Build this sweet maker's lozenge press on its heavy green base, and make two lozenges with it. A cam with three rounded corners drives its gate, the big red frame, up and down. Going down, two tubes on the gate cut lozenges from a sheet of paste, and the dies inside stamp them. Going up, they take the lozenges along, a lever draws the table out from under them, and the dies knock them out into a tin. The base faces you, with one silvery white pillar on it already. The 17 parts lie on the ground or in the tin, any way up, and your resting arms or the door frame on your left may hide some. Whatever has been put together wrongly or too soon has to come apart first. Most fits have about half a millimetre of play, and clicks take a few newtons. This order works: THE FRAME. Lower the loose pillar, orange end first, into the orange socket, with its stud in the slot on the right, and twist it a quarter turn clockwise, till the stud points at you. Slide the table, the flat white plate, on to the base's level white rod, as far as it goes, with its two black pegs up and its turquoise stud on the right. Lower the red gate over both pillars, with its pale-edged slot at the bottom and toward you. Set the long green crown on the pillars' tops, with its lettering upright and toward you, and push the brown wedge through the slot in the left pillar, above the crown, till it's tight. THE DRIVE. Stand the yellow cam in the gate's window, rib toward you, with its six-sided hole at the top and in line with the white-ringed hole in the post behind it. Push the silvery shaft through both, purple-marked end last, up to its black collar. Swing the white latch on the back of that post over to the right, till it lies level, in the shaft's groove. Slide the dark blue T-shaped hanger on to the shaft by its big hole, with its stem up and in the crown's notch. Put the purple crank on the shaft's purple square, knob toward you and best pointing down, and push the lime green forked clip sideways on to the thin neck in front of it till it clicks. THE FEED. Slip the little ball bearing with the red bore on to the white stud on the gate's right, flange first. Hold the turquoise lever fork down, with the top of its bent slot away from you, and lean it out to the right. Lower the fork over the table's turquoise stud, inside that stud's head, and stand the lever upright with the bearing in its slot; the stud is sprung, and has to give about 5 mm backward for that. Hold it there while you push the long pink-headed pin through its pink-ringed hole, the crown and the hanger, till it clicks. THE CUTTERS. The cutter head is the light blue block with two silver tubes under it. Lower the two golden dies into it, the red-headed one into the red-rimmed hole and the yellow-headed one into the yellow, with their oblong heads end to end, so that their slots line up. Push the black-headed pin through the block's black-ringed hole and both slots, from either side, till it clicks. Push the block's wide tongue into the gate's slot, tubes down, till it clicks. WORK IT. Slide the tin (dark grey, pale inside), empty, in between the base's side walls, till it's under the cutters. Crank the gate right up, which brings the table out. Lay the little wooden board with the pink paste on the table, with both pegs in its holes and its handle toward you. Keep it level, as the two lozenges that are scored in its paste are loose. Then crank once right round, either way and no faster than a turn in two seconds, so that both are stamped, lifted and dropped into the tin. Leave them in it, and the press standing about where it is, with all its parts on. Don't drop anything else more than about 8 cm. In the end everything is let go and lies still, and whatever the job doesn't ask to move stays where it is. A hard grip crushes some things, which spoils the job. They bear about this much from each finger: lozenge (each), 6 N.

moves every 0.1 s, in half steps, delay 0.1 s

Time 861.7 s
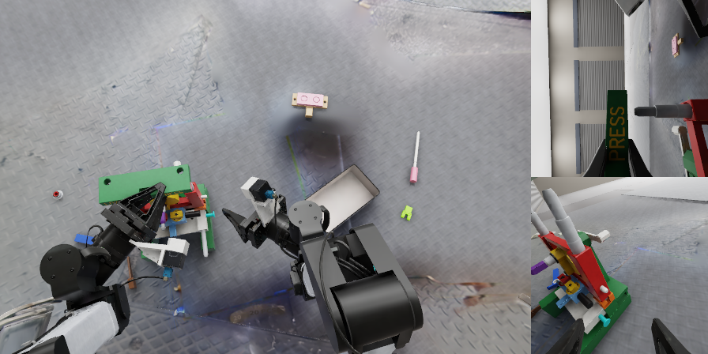C568 R484681310422526556561520576063 L457650307558499581499600502018

L500508500
L500506500
L500506500
L500506500
L500506500
L500506500
L499504502
L499504502
L499504502
L499504502
L499504502
L499504502
L499506502
L499508502
L500508500
L500510500
L500510500
L500512500496498499490
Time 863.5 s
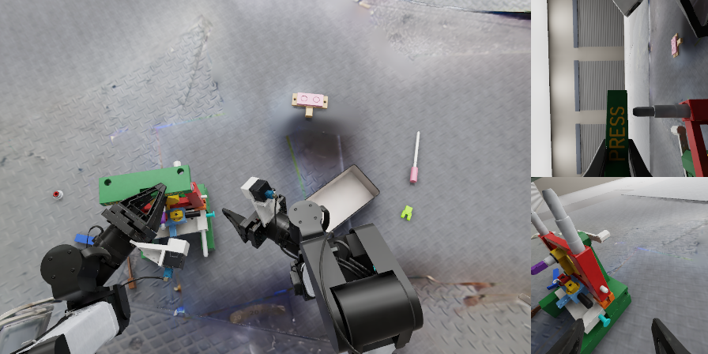C568 R484681310422526556561520576063 L457651307558499581498600502018

L500514500
L500514500
L498514499495498496490
L498514499495496496490
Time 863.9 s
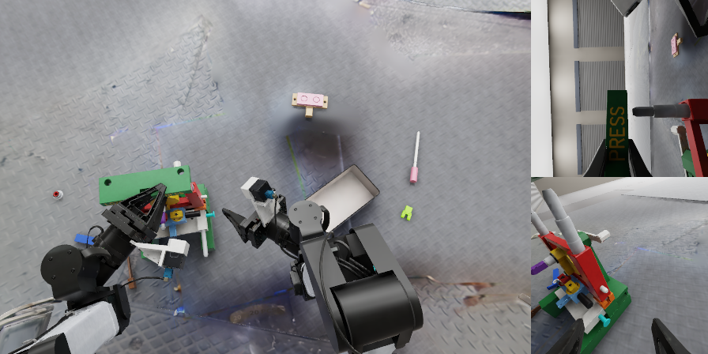C568 R484681310422526556561520576063 L457651307559499581498600503018

L498514499495496496490
L498504499
L498486499506498502490
L498484499506500502490
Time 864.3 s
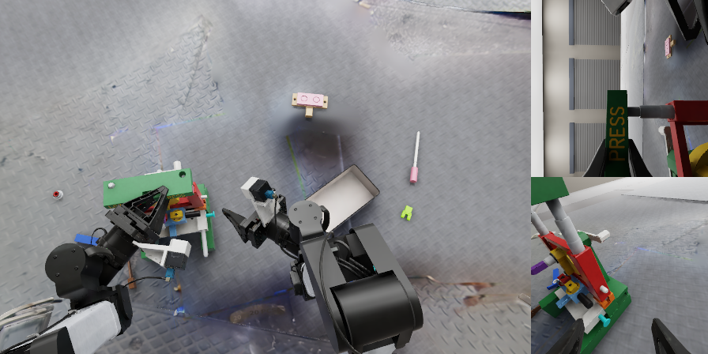C568 R484681310422526556561520576063 L457654307558502582500600498018

L500484500506500502490
L501486498506500502490
L502486499506500502490
L501486498506500502490
L502486499506500502490
L502486499506502502490
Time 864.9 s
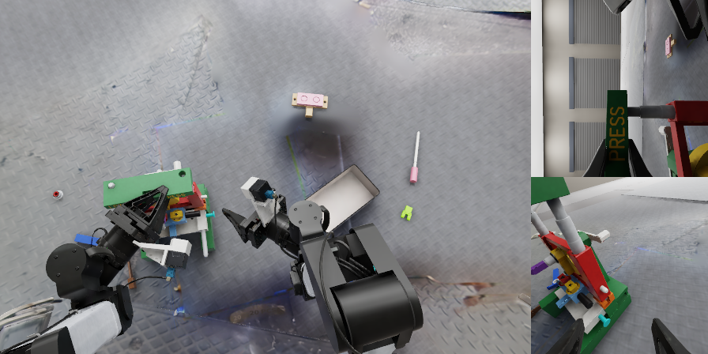C568 R484681310422526556561520576063 L457654307557502582501600497018

L502488499505502504490
L501490498505502504490
L502492499505502504490
L501494498505500504490
L501494498505500504490
L501496498505500504490
L501498498505502504490
L501500498505502504490
L501502498505502504490
L501502498505502504490
L501504498505502504490
L501506498505502504490
L501508498505502504490
L501508498505502504490
L501508498505502504490
